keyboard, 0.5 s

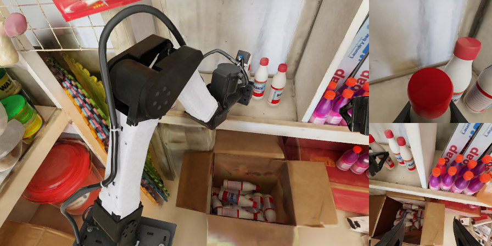R 323 359 304, 3 66 75, 100 0 -5, 60. L 146 470 555, 53 28 80, 84 0 -55, 40. Camera 1043, -7 76 64, 100 10 0

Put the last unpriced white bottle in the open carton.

R> x1 L> r34 s1 x7
